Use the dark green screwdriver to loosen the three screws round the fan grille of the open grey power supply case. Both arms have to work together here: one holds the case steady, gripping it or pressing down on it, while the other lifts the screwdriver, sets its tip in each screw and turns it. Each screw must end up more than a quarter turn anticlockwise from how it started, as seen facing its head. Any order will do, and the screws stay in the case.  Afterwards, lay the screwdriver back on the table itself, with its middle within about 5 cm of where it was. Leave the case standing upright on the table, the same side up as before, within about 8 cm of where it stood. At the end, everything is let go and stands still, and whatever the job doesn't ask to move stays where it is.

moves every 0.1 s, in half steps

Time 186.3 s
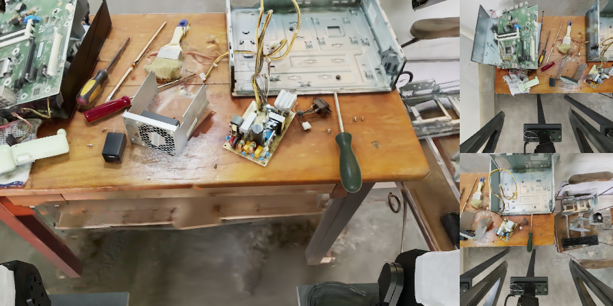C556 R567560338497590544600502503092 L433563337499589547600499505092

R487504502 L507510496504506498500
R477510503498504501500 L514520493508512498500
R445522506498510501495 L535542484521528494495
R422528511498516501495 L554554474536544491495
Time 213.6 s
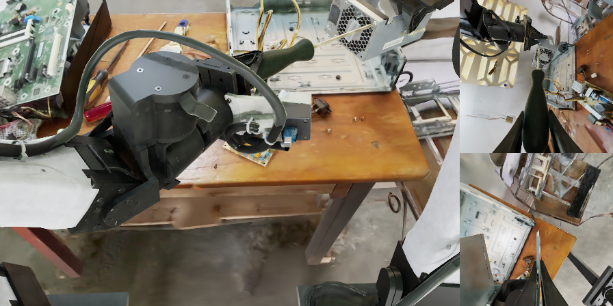C556 R575592374523597513548500412003 L516584342560510579516596476033

R459508499497490508498
R459510494496492509498
R462512492494492510498 L505500497
R463512490495494512498 L505500497
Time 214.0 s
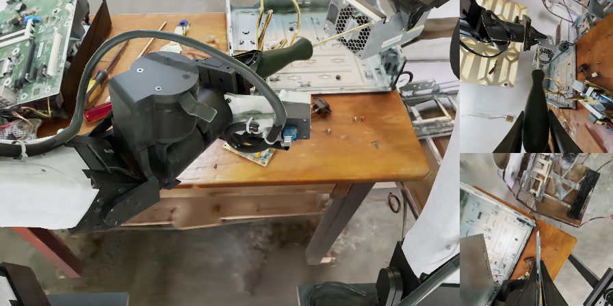C556 R575592375524596514549500413003 L516584342560510579516596476033

R461512491493494513498 L505500497
R461512491493494513498 L505500497
R461512491493492513498 L505500497
R462512492495494512498 L505500497
R462512492495494512498 L505500497
R463512490493494513498 L505500497
R463512490493494513498 L506492499495504496490
R461512491493494513498 L509484500493504490490
R462512492494494514498 L509482500483504484490
R465512493496494513498 L509480500474504480490
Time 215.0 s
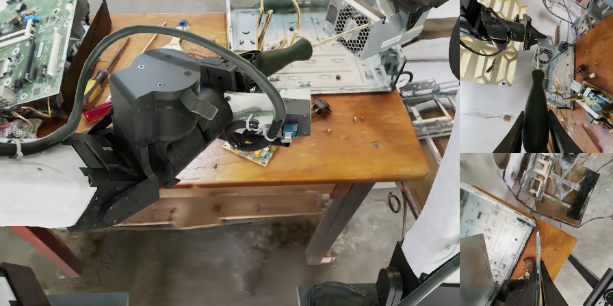C556 R575592375525596514549500413003 L516585342560513579518594471033

R465510493496494513498 L509480500462506470490
R464510491496494513498 L509480500452506464490
R464510491496494513498 L511480499448506459490
R465510493496494513498 L512480496444506457490
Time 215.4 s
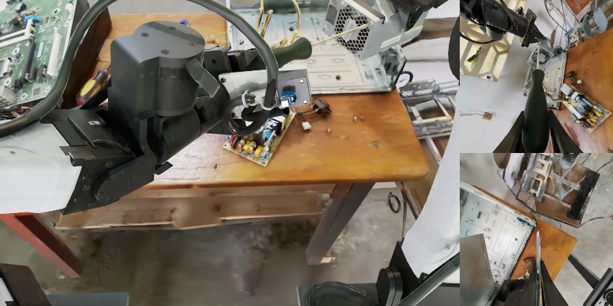C556 R575592375525596514549500413003 L516585342561523576530582451033

R466510490496494513498 L512482496444506457490
R466510490496494513498 L512480496443504455490
R466510490496494513498 L512480496441504456490
R466510490496494513498 L512478496441504456490
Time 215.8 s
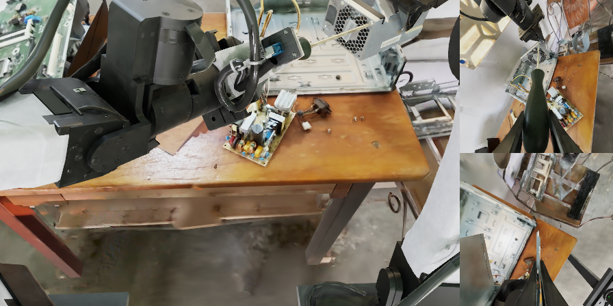C556 R574592375525596514549500413003 L516585341565534568543558430033

R466510490494494514498 L511478495441504456490
R468510490494494514498 L511478495441504456490
R469510491496496513498 L512478496441504456490
R473508491497496511498 L514480497441504456490
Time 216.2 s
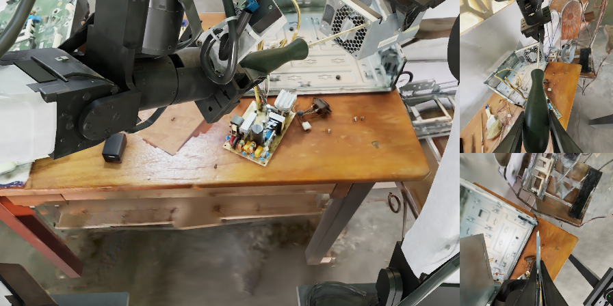C556 R573592375523596514550500413003 L515585340571541558551526418032

R476508492497496511498 L514480497441502456490
R476508492497496511498 L514478497440502457490
R475508490497496511498 L513478498440502457490
R475508490497496511498 L513478500441502459490
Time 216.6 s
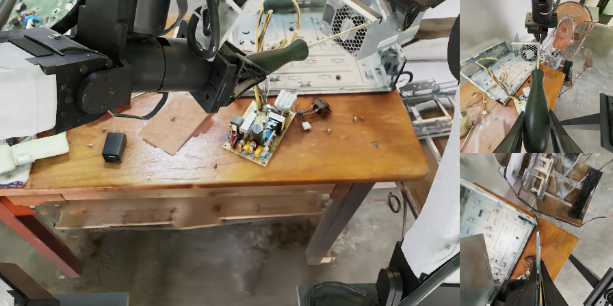C556 R573592375524596514550501413003 L516585340578542546554491416032

R475508490497496511498 L512478501441502459490
R475508490494496510498 L511476499441502459490
R474508489494496510498 L509476500440500461490
R475508490494496510498 L509476500440500461490
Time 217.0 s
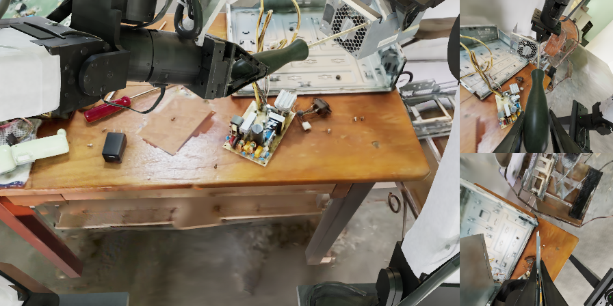C556 R573592376524596514550501413003 L516584339585540534550457425032

R475508490494496510498 L508476503446500465490
R475508490494496510498 L506478504452500468490
R475508490494496510498 L505478506464500474490
R475508490496496509498 L505480506472500481490
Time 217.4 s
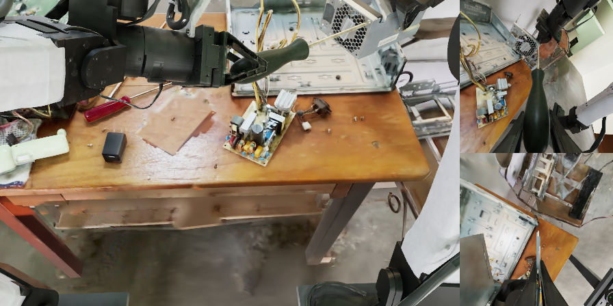C556 R573592376524596515550501413003 L517584339590534526543434439032

R474510489494496510498 L505482504485500488490
R474510489495496512498 L505482504494500492490
R474510489495496512498 L504482507497500495490
R474510489495496512498 L504482507
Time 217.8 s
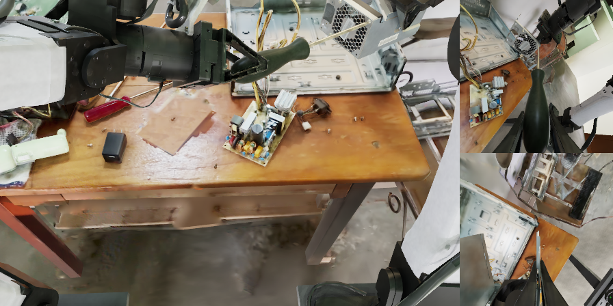C556 R573592376524596515550501413003 L517583339591533524541429443032

R474510489495496512498 L504484507
R474510489494496510498 L504482507
R474510489495496512498 L504484507
R474510489495496512498 L504484507
R480510488495498512498 L496484505
R486510487495500512498 L488484499
R501510484495504512498 L481484494
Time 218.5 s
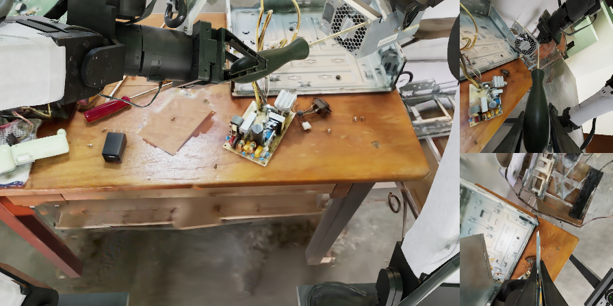C556 R573592376523596515550501413003 L516583339591533524541428443032

R518510482494508510498 L475484486
R528510479495510507498 L474486484505502497490
R534508483496512505498 L474488484505502497490
R535506484496510502498 L479500486511502503490
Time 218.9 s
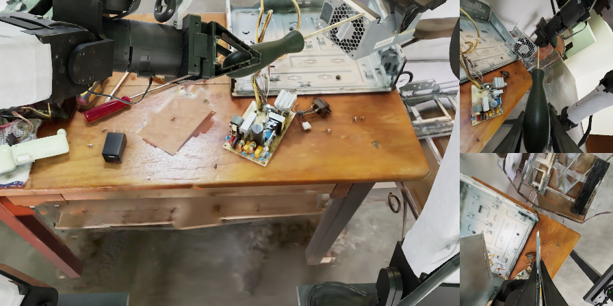C556 R572593375518598513549503413003 L514580338592531525540429442032

R533504485497510499498 L483508489519502511490
R527504486496508497498 L484512499542502526490
R527504486496506497498 L482514509565500539490
R527504486496506497498 L480512522592498552490
